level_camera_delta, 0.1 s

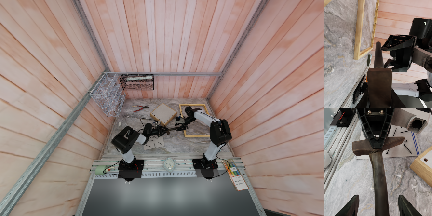R 146 757 389, -75 62 -25, -20 15 97, 54. L 54 761 366, 96 14 23, 10 -98 18, 21. Camera 878, 1 77 63, 100 -1 0

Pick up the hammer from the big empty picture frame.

R500500500500500500499 L501497502502501499479
